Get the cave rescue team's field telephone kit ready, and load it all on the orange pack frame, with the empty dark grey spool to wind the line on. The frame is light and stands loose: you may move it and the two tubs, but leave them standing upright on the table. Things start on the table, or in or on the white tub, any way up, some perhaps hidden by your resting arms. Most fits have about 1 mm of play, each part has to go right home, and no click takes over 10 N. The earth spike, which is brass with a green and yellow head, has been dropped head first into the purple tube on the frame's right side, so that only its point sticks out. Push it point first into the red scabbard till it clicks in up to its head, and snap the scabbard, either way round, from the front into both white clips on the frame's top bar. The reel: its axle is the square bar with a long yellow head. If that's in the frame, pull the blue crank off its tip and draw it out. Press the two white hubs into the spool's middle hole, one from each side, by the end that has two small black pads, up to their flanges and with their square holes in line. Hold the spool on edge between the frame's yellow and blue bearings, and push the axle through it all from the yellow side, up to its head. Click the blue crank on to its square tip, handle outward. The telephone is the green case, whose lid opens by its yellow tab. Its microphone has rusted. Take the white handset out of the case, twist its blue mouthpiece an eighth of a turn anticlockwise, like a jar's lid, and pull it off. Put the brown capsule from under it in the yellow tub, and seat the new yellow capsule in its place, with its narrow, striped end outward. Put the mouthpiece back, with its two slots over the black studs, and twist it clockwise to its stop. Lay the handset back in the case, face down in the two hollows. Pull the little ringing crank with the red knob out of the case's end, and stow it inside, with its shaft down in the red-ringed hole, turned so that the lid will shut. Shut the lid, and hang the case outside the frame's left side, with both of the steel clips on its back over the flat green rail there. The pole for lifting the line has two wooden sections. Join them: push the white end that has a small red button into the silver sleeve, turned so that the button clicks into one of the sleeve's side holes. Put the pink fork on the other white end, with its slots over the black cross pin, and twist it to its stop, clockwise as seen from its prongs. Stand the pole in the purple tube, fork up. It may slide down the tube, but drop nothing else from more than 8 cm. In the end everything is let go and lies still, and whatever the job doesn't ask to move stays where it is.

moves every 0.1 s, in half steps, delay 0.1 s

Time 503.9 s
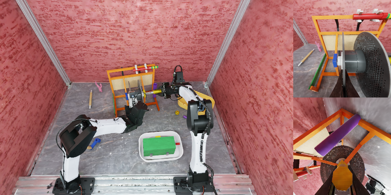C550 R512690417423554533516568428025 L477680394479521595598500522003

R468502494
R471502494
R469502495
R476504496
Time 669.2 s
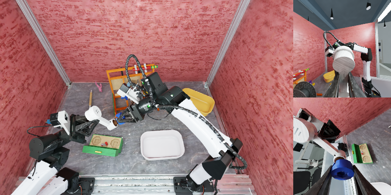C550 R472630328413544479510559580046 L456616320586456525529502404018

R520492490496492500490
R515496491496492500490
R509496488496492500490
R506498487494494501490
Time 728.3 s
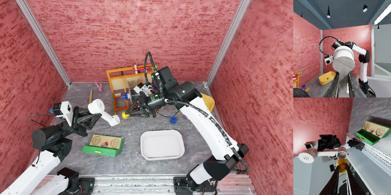C550 R480623329412544483544590506016 L459611324588457517519500402018

hold
hold
L507496503501500497490
L514494503
L518492506501498494490
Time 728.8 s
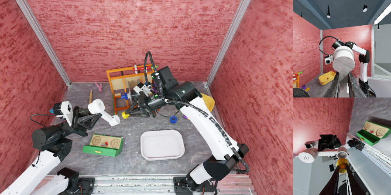C550 R480623329412544483543590507016 L459611324588457517519500402018

L511490507501496494490
L507486507503494493490
L508484509503494493490
L513482506503496493490
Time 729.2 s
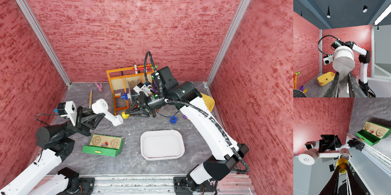C550 R480623329412544483543590507016 L462612324588456517519499402018

L513482506503496493490
L505482504501494494490
L499484503502494496490
L497484502502496496490
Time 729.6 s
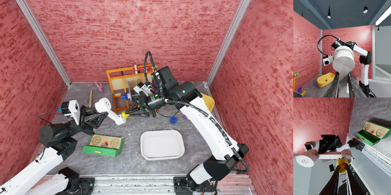C550 R480623329412544483543590507016 L464612326587455518519498402018

L497486499
L498484497
L497484495505498497490
L498484497
L498486497
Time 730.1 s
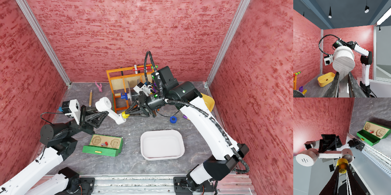C550 R480623329412544483543590507016 L464612326587455519520498402018

L498486497
L497484495
L498486497
L498486497
L498486497
L497484495
L496478493506500494490
L496472493506500494490
L495474491506500494490
L494474490507500493490
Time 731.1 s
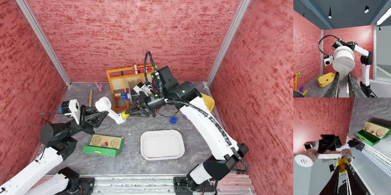C550 R480623329412544483543590507016 L464611326587455519521498402018

L497486495504500495490
L498494497502500499490
L497492495
L497492495
L499496498
L499496498
L499496498
L499496498
L499496498
L501496497
L500494496
L498494497
L499496498
hold
L499496498
L499496498
L501492497
L502488496501500497490
L502488496
L501488497
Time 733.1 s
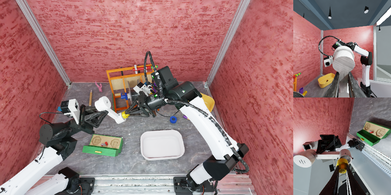C550 R480623329412544483543590507016 L464610326587454519520498402018

L499490498
L499490498
L499490498
L499490498
L499490498
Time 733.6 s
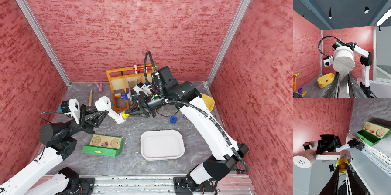C550 R480623329412544483543590507016 L465610326587454519520498402018

L499490498
L499490498
L498490497
L498490497
L498492497
L499492498
L499492498
L500488496502498496490
L499486494503498493490
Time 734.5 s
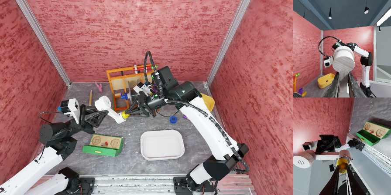C550 R480623329412544483543590507016 L464610326587454519521498402018

L497488495501498494490
L496490498
L495490496
L495490496
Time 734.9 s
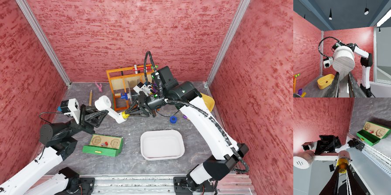C550 R480623329412544483543590507016 L465609326586453520521497402018

L495492496
L497492495
L497492495
L497492495
L497492495
L497492495
L497494495
